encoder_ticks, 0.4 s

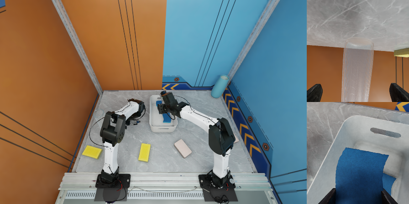R joints 36 114 92 -25 5 15, 444 7 146, 61 33 -72, 37 -92 -11, 55. L joints -20 120 91 -81 -51 58, 358 319 102, 5 81 -58, -100 0 -9, 94. Camera -113 56 881, 64 1 -77, 1 -100 -1
2461,3341,3095,1769,2109,2223,55,1825,3417,3081,1131,1466,2709,94

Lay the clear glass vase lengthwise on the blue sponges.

2460,3331,3094,1773,2111,2224,36,1834,3394,3043,1122,1393,2759,94
